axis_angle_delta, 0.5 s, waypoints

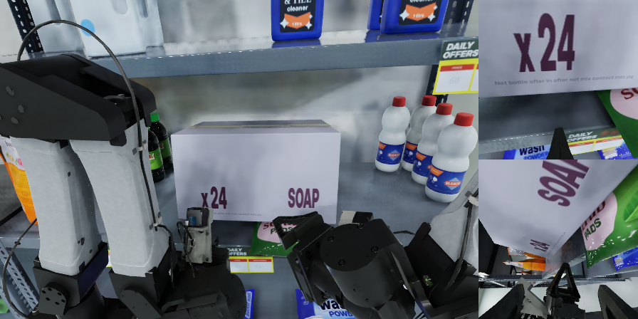R 103 -14 95, 79 57 -22, -4 -32 -95, 75. L 158 126 33, 98 -11 -15, -11 -99 2, 0. Camera -249 1 419, 89 14 -44, 13 -99 -6

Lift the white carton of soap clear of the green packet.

right position: -1.2 -1.3 -3.6; rotation: 0.83 0.08 -0.55 12.2; gripper: 7.5
left position: 0.8 1.8 -0.2; rotation: 0.24 -0.65 0.72 4.7
